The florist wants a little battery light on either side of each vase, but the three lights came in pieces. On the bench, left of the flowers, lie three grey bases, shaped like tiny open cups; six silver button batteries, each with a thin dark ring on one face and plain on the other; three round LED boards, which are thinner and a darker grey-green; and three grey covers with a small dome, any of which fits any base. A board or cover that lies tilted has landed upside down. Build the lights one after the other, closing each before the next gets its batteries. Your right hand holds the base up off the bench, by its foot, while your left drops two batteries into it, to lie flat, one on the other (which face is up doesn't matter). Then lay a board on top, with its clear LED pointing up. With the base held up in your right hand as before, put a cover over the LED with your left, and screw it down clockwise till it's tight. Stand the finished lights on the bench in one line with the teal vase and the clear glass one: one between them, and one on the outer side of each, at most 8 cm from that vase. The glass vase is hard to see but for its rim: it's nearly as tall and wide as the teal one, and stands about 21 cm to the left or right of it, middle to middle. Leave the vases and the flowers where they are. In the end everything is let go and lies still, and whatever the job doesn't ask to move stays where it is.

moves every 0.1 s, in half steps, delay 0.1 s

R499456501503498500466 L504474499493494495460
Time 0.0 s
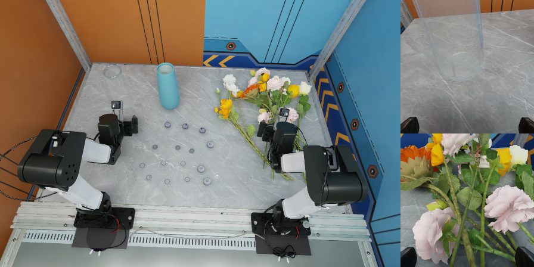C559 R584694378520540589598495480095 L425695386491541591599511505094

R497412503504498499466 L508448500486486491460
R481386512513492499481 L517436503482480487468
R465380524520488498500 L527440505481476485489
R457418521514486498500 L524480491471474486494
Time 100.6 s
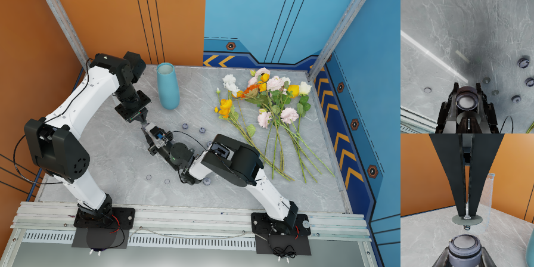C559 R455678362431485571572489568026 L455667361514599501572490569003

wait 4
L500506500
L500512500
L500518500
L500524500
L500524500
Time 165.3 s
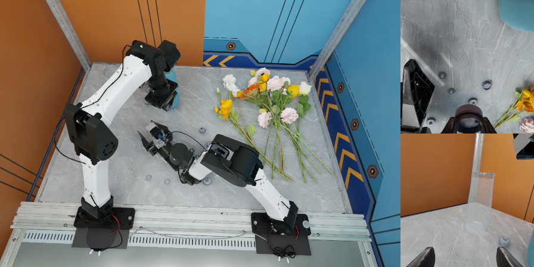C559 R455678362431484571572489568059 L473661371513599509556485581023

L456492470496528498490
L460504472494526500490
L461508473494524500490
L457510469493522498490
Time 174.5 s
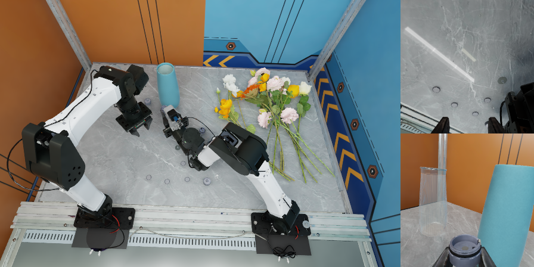C559 R471678382445484582584489554025 L455675350510599496573495568037

L508524447510496505500
L506538427507496507500
L505528446505494506500
L505528449507492505500
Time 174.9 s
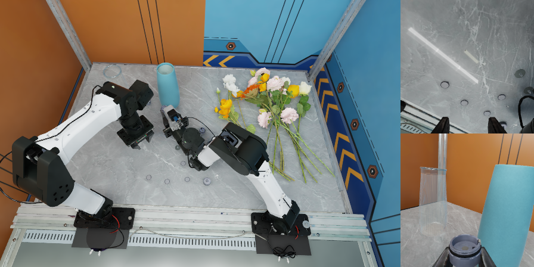C559 R471678382445484582584489554025 L456679340507600497574497567037

L505534449508492506500
L504546428507494507500
L503532448505494506500
L501542463507492505500
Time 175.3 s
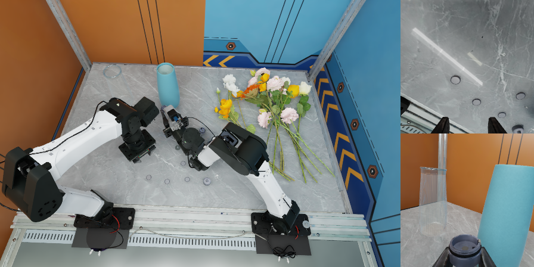C559 R471678382445484582584489554025 L457685330504600498575499566037

L501550475507490505500
L500560467505494506500
L502550473506494503500
L503532489508494500500
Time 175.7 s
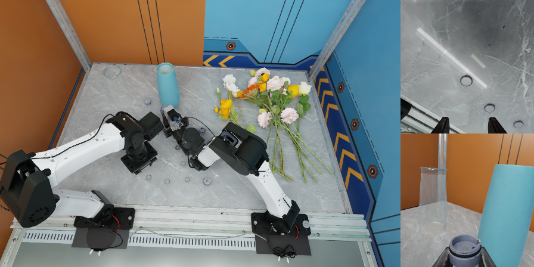C559 R471678382445484582583489554025 L457692325500600497574502567037

L503528497507494499500
L500526500507494499500
L500530497506496500500
L499528496
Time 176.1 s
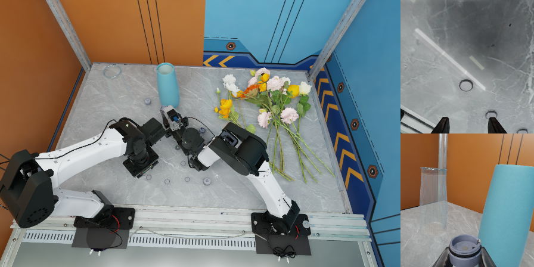C559 R471678382445484582583489554025 L457696325500600499573500569037

L499526496
L497526497
L496528496
L497528494
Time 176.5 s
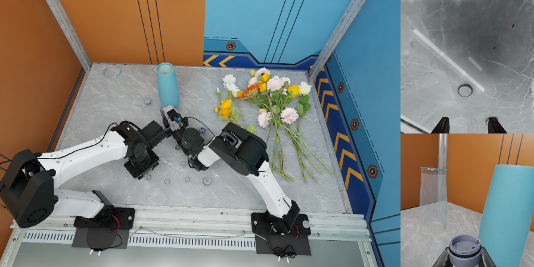C559 R471678382445484582583489554025 L458698325501600501573499569037

L497522494
L497516494
L495512494
L493512493
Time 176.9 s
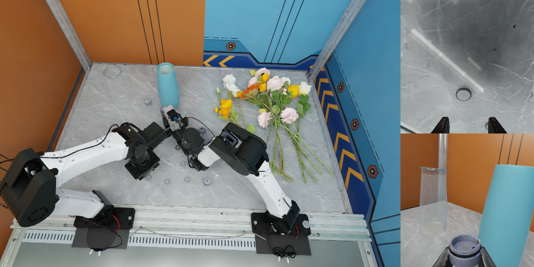C559 R471678382445484582583489554025 L458700325501600501572498569037

L493512493
L495510494
L497504497
hold
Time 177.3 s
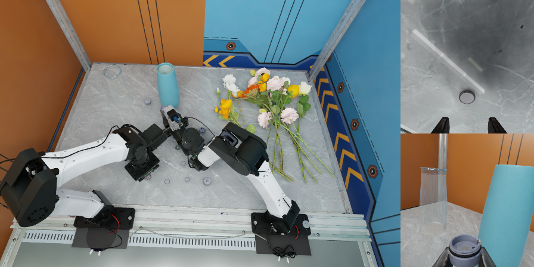C559 R471678382445484582583489554025 L457701324500600501572499569037

hold
hold
L500514500
L500524500
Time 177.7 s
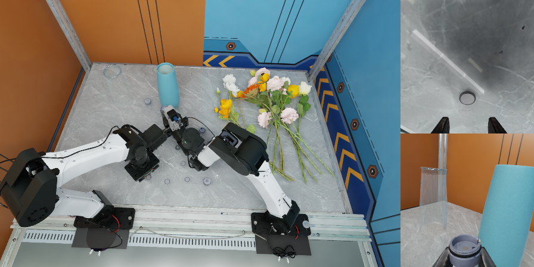C559 R471678382445484582583489554025 L457702324500600501572499570037

L500532500
L503522503
L505518506
L505516506
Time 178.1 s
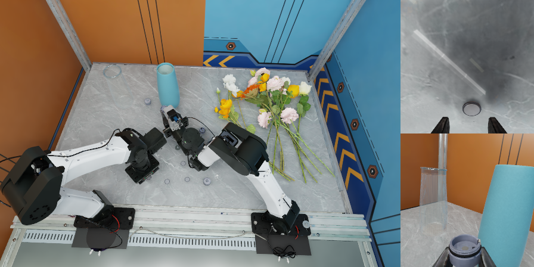C559 R471678382445484582583489554025 L457706324500600501572500570037

L503520503
L501520501
L503520503
L504516504
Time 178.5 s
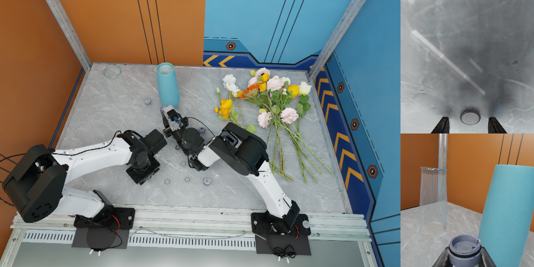C559 R471678382445484582583489554025 L457709324500600501572500570037

L503512503
L503506503
L503506503
L503506503
L503506503
L503506503
L503506503
L503506503
L503506503
L503506503
L503506503
L503506503
L503506503
L503506503500500500473
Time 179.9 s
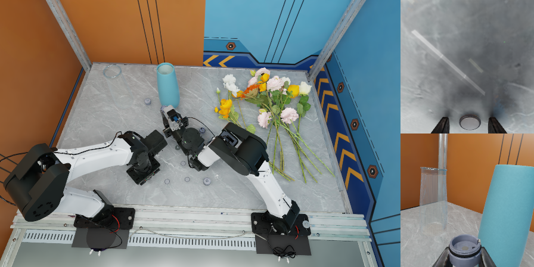C559 R471678382445484582583489554025 L457709324500600501572500570031

L503506503500500500473
L503506503500500500485
L503506503500500500493
L501506501500500500493
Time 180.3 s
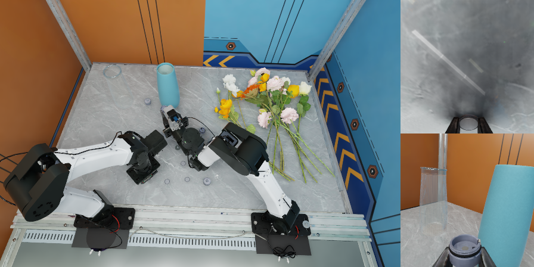C559 R471678382445484582583489554025 L457709324499600501572500570018

L501506501500500500493
L501506501
L501506501
L501506501
L501506501
L501506501
L501506501
L501506501
L501506501
L501506501
L501506501
L501506501
L501506501
L501506501
L501476504
L503446509499500499490
L504420516
L503404530499500493490
L494404535499502493490
L486410535496504493490
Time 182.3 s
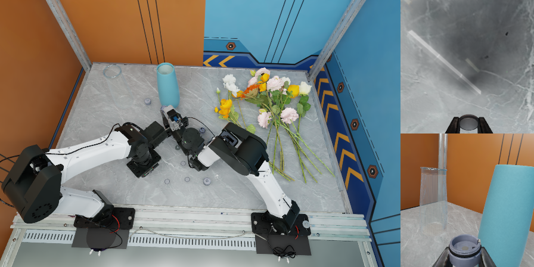C559 R471678382445484582583489554025 L458698330502600504570496571018

L487416536493506493490
L490420542492506491490
L493426545492508491490
L495430545492508491490
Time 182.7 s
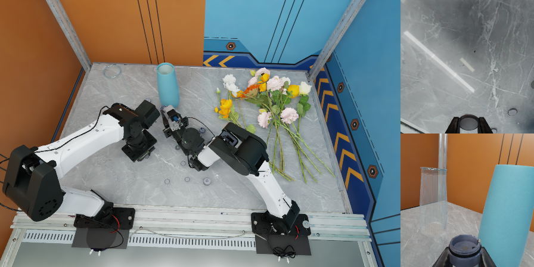C559 R471678382445484582583489554025 L457686340505600505569493572018

L495428545490510490490
L497428547490508490490
L495428548492508488490
L495428545493508490490
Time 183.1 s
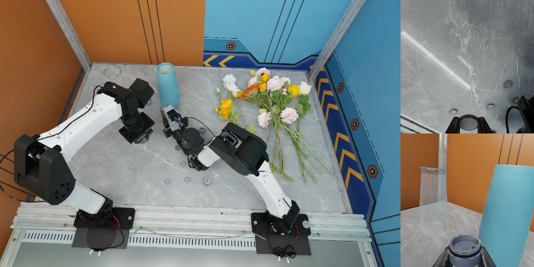C559 R471678382445484582583489554025 L456677351509600504570491571018

L496434537493508490490
L499452534493506493490
L500470530493506493490
L499482514493506495490
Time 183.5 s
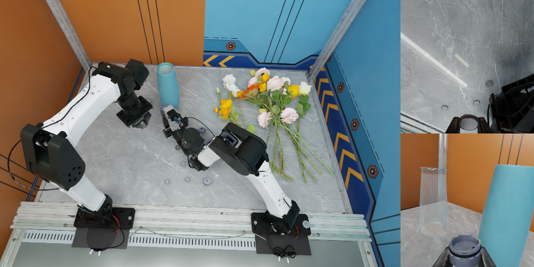C559 R471678382445484582583489554025 L456670359511599503570490570018

L500484503495504494490
R480500478500494500490 L500482494496504496490
R461500455500488500490 L500480494497502494490
R459500453500486500490 L502482496500502494490
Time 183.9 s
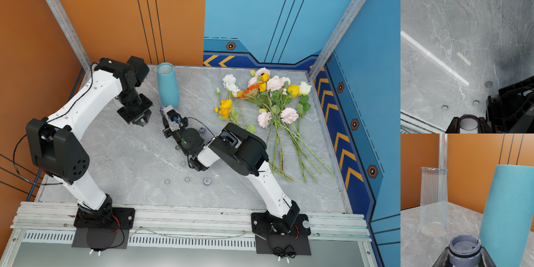C559 R469678380443484581582489556025 L456670360511599501571492570018

R457500447500486500490 L502484496500502494490
R462500453500488500490 L501486499
R465500456500488500490 L501488499
R476500468500490500490 L501492499
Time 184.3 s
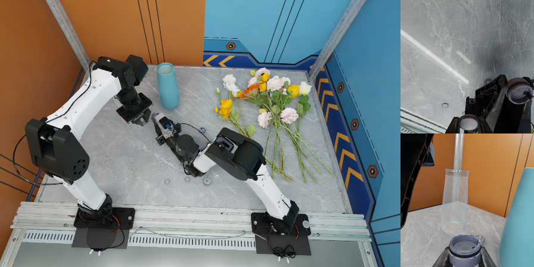C559 R461678371437484576578489562025 L456669360513599500571490569018

R481500474500492500490 L500496497
R485500478500494500490
R483500475500494500490
R481500474500492500490
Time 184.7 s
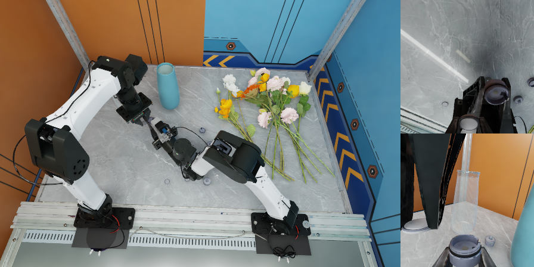C559 R458678367434484574575489565025 L456669360513599500572490569018

R485500478500494500490
R489500483
R491500484500496500490
R489500483
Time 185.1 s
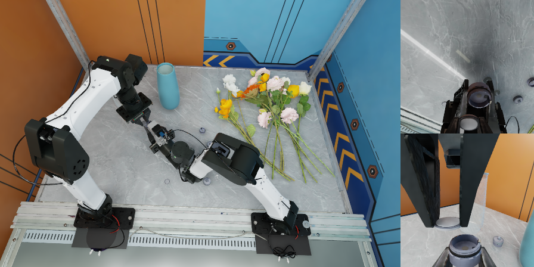C559 R456678364433484572574489566025 L456668360514599500572490569018

R491500487500496500490
R495500491
hold
hold
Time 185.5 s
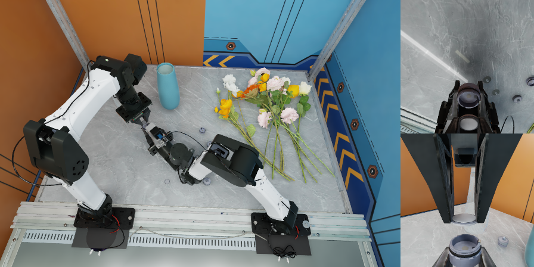C559 R455678362432485571573489567025 L456668360514599501572490569018

hold
L499508501
L498514504
L497520506
L497522506
L495522507
L498518507
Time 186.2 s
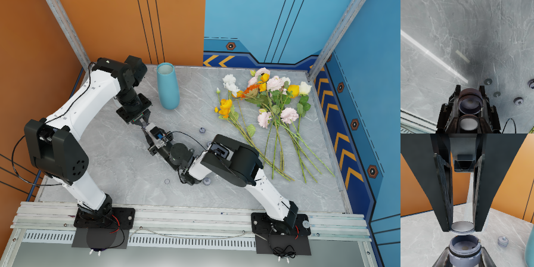C559 R455678362432485571573489567025 L455671360513599500571490569018

L498512507
L500508506
L500508503
L499508501
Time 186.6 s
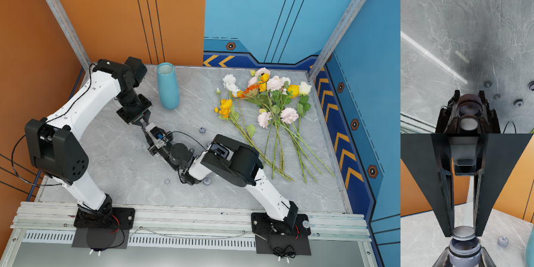C559 R455678362432485571573489567025 L455671361514599501571489569018

L500506500
L499504501
hold
hold
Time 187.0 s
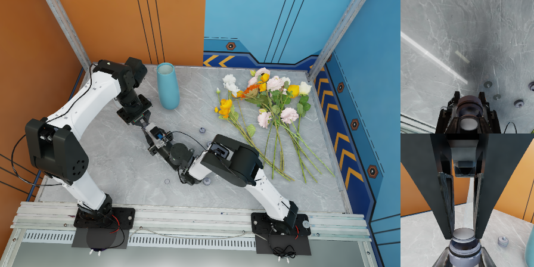C559 R455678362431484571573489568025 L455672361514599501572489569018

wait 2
L500502500499500501520
L500502500499500501520
L500502500499500501515
hold
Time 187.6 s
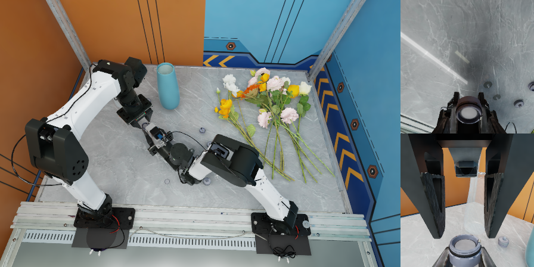C559 R455678362431484571573489568025 L455672361514599501572489569037

hold
hold
L497480500
L494458500
L494460500
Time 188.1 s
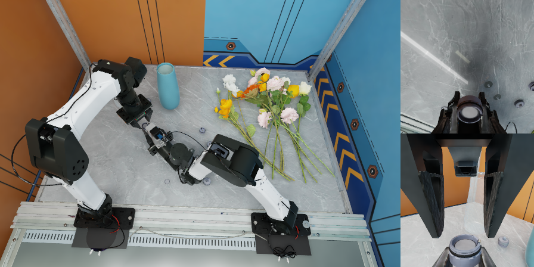C559 R455678362431485571573489568025 L455670361514599501572490569037

L494474497
R519500526500506500490 L493494493
R536500551500512500490 L495498494
R550500568500516500490
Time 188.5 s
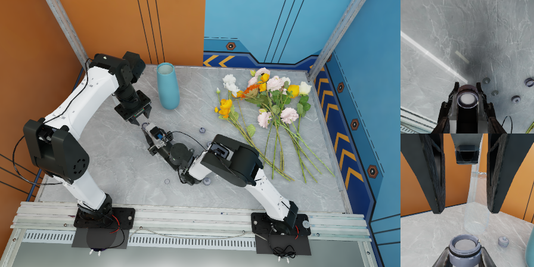C559 R455678363432484572573489567025 L455667360513599501572490569037

R546498561500516500490
R547500560500516500490
R547500557500516500490 L501498504
R557500567500518500490
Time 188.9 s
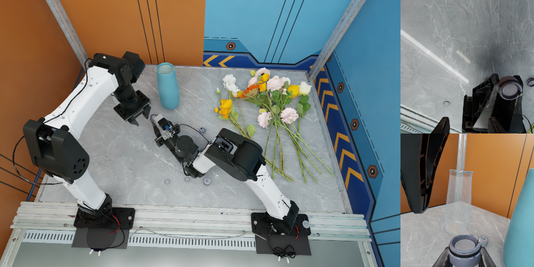C559 R463678373438484577578489561025 L454667360513599500572490569037

R547500554500514500490
R554498556500516500490
R556496552500516500490
R566494559500518500490
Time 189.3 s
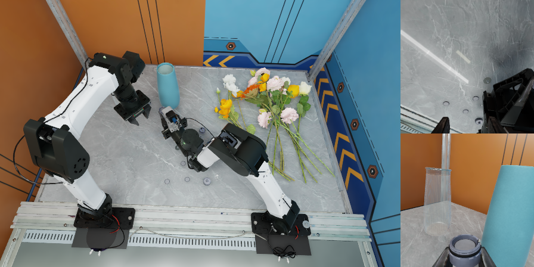C559 R470678382444485582583489554025 L455667361513599500572490569037

R553492546500514500490
R560484548501516501490 L522512488
R564476542501516501490 L542524475500500503500
R576470547501518501490 L559536464
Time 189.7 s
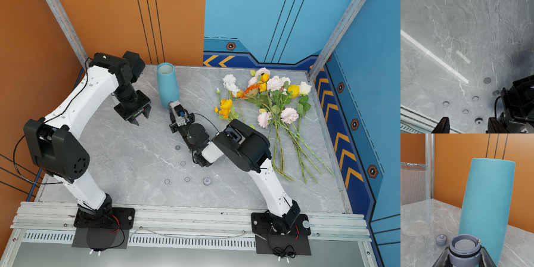C559 R479680389451486586587488548025 L456668360512599500572491569037

R562464538503516503490 L549528468
R566450539504516504490 L546524471504494502500
R569444537505516506490 L548522472508492503500
R582444541504518504490 L557528464507492505500
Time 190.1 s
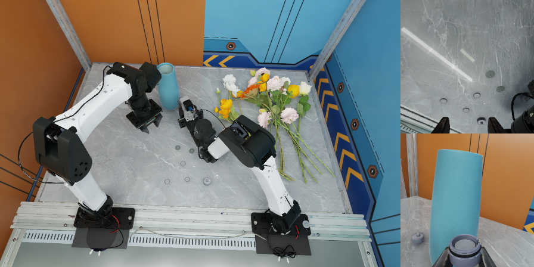C559 R489679395457487590590488541025 L464674355509600498573495568037

R565452532504516504490 L548518469506494503500
R567454531504516504490 L546518473507492502500
R570456528504516504490 L548524472506490503500
R585456533503518503490 L555536462504492504500
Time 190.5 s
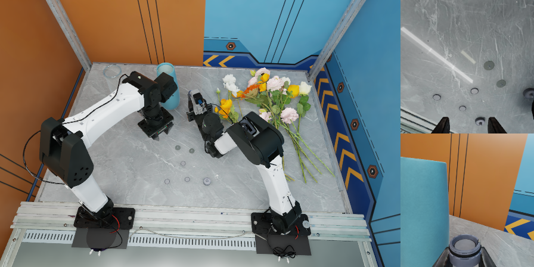C559 R498676400464487593593488534025 L473677350507600499574495568037

R570454528506516503490 L545528469503494503500
R573452525506516503490 L542536472501492504500
R573454523506516503490 L543546473501490507500
R585452524504518502490 L551558464501492510500
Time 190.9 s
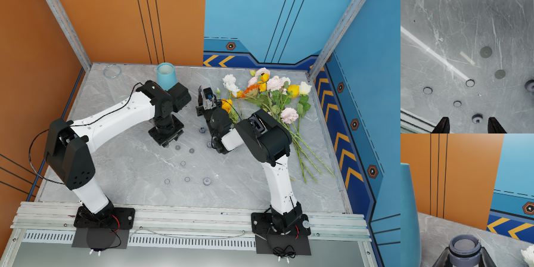C559 R509674405472487595596488526025 L481681345506600501573495568037

R567454520506516503490 L539546469498494507500
R542460510506510503490 L529550478500492506500
R514468501504504502490 L519554488501492504500
R507472496 L516562485501494507500
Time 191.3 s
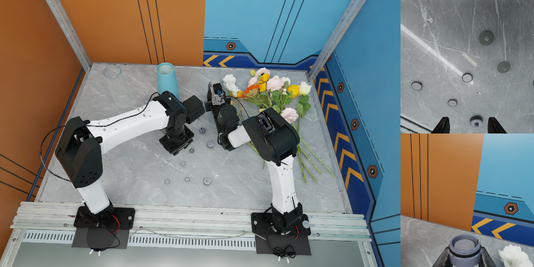C559 R518671408478486597597488520025 L487687341503600501573497568037

R507472496 L516560482501496507500
R507470496 L513540488
R506472497506502503490 L507534493
R506482500 L502532496
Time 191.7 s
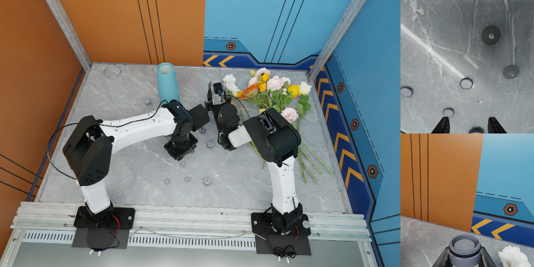C559 R518668408478485596597489520025 L490693340501600501573499568037

R504496502 L496536493
R504500502 L496536490
L497532491
L497532491
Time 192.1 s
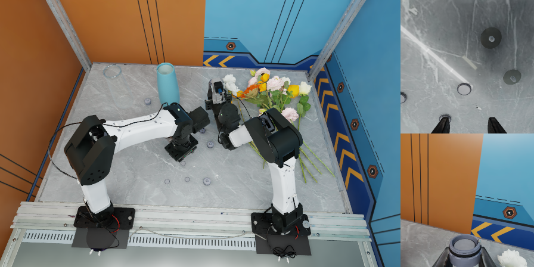C559 R518668408478484596597489520025 L490697340501600502572498569037

L496532490
L496528490
L496522490
L496516490
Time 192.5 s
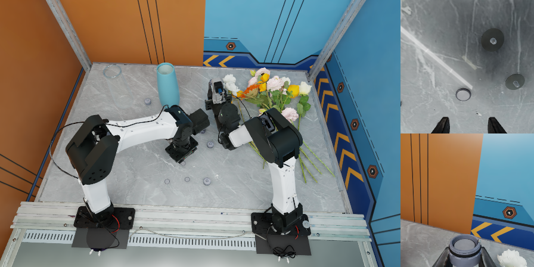C559 R518668408479484596597489520025 L490699340501600502572498569037

L495514488
L493514487
L493514487
L495512488
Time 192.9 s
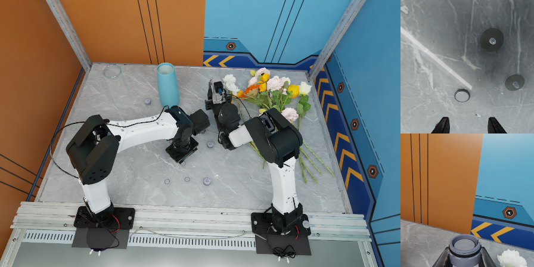C559 R518668408479484596597489520025 L490700340501600501572499569037

L497506494
hold
hold
hold
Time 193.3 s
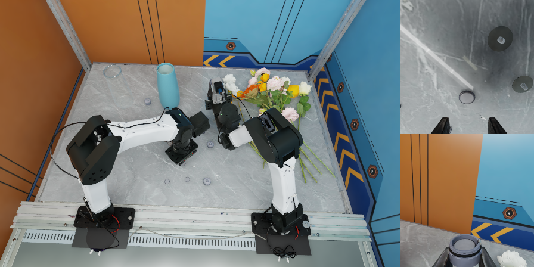C559 R518668408479484596597489520025 L490701339500600501572499569037

hold
L500514500
L500524500497500500500
L499532501
L501522501
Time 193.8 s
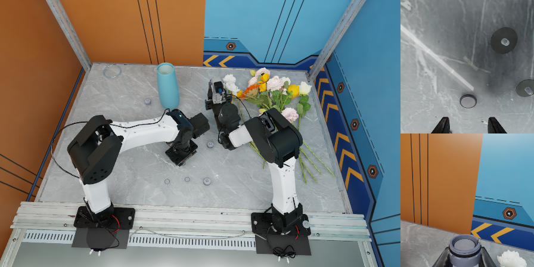C559 R518668408479484596597489520025 L489704339499600500572501569037

L503516503
L504514504
L503516503
L501520504
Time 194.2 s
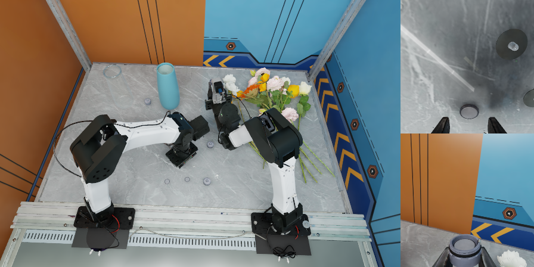C559 R518668408479484596597489520025 L489707339499600500572500569037

L501518504
L503516503
L503510503
L503504503
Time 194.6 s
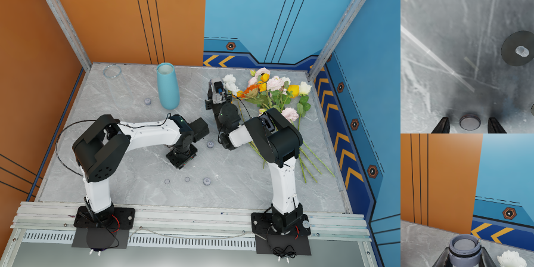C559 R518668408479484596597489520025 L489709339499600500572501569037

L501504504
L503506503
L503506503
L503504503
L501504504
L503506503
L503504503
L503504503
L501504504
L503506503
L503506503
L503504503499500496474
L503504503500500497474
L501504499499500499485
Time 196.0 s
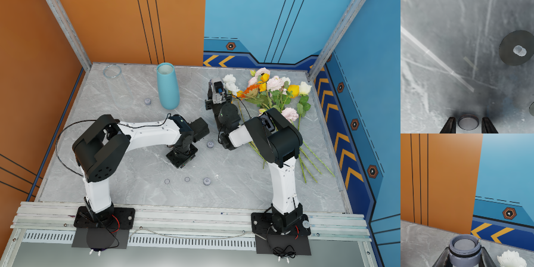C559 R518668408479484596597489520025 L490709339500600501572500569018

L501504499499500499493
L501504499499500499493
L501504499499500499493
L500504497
L500504497
L499504499
L497504497
L499504496
L499504496
L497504497
L497504497
L497504497
L499504496
L497504497
L497504497
L499504496
L494474500
L489446502497502497490
L487416507
L490416507
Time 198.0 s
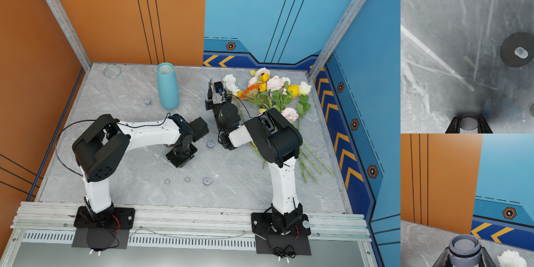C559 R518668408479484596597489520025 L488707340499600499572502570018

L484402515503502492490
L467402517502502490490
L448398524500502492490
L463412518500502492490
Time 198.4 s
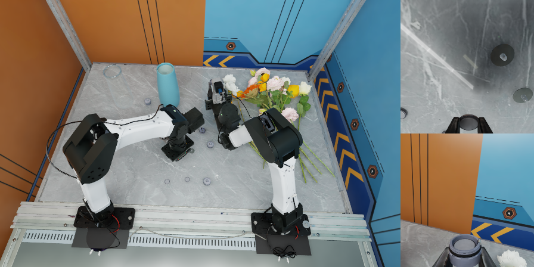C559 R518668408479484596597489520025 L484698343502600499571499571018

R472506490500494500490 L463414518502504490490
R444512481500488500490 L454418518500506492490
R422516474500484500490 L444410525502506490490
R433506478501486501490 L457420521503506492490
